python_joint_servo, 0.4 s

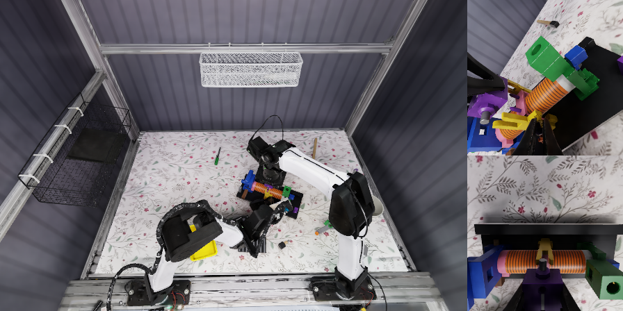R joints 36 114 98 -67 14 60, 356 -93 116, 24 -12 -96, -42 -91 1, 34. L joints -63 115 50 42 -31 32, 300 -91 70, 82 -46 -34, -56 -50 -67, 9. Camera -123 62 872, 63 -1 -78, -2 -100 0
right.servo_j([0.627, 1.982, 1.712, -1.163, 0.242, 1.039])
right.gripper.move(0.034)
left.servo_j([-1.097, 2.004, 0.868, 0.726, -0.547, 0.556])
left.gripper.move(0.009)

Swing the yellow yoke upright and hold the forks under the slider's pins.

right.servo_j([0.634, 1.968, 1.675, -1.127, 0.253, 1.044])
right.gripper.move(0.000)
left.servo_j([-1.088, 1.993, 0.853, 0.731, -0.572, 0.563])
left.gripper.move(0.006)
